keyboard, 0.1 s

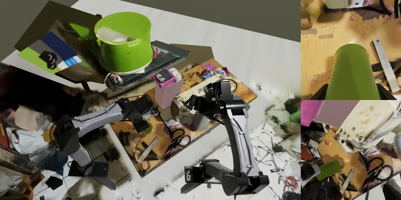R 207 704 427, -40 78 48, 84 52 -14, 92. L -43 848 409, 23 96 16, 46 4 -89, 65. Camera 993, 0 83 56, 100 0 0

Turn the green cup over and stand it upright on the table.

R> a18 s1 i1 e1 j5 L> a3 r7 s1 i3 l3 x41
